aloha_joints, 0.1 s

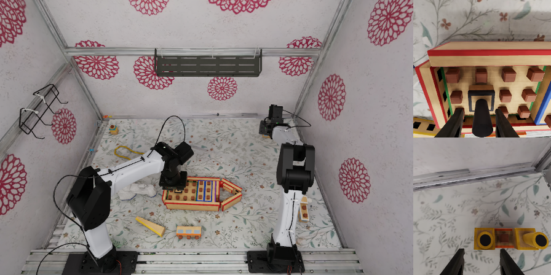R joints -6 129 99 -17 4 3, 588 -370 85, 68 -12 -72, -18 -98 0, 43. L joints -41 106 82 -64 2 -38, 257 70 85, 1 -4 -100, -6 -100 4, 38. Camera -130 -65 890, 63 1 -77, 0 -100 -1
[-0.716, 1.859, 1.422, -1.111, 0.036, -0.667, 0.41, -0.097, 2.244, 1.724, -0.298, 0.064, 0.057, 0.46]

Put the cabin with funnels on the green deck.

[-0.716, 1.854, 1.427, -1.094, 0.031, -0.668, 0.42, -0.102, 2.286, 1.763, -0.289, 0.062, 0.066, 0.46]
